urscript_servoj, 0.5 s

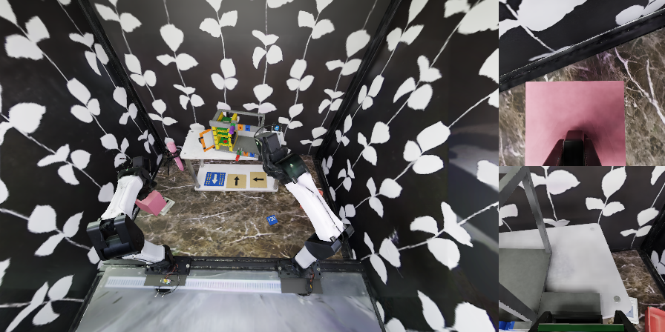R joints 39 92 120 -63 43 25, 368 -155 436, 89 -14 -43, -16 -99 0, 49. L joints 16 86 75 -62 -24 -47, 284 464 176, 14 45 -88, 93 -36 -4, 14. Camera -125 -57 908, 64 0 -77, 2 -100 2
servoj([0.6864, 1.6006, 2.0915, -1.0916, 0.7451, 0.4301]) # right
rq_move(118) # right
servoj([0.2857, 1.4979, 1.3106, -1.0861, -0.4187, -0.8287]) # left
rq_move(216) # left

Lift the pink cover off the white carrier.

rq_move(237) # right
servoj([0.4208, 1.2939, 1.1162, -1.0621, -0.3696, -0.7912]) # left
rq_move(255) # left
